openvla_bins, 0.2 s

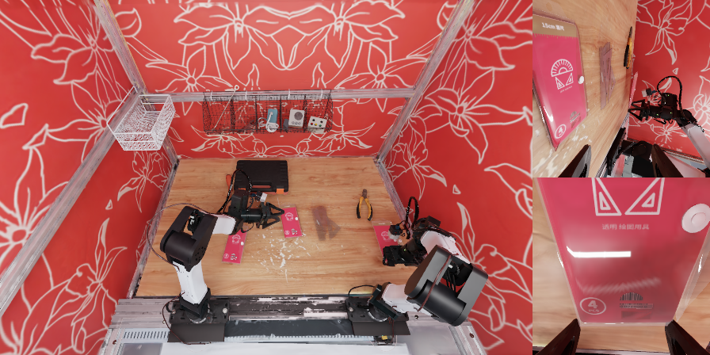R 493 323 833, -2 63 78, 100 1 1, 80. L 51 157 895, 95 7 31, 28 -66 -70, 55. Camera 897, -2 -64 -77

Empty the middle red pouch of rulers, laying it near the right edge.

128 128 128 128 128 128 201 128 128 128 128 128 128 149
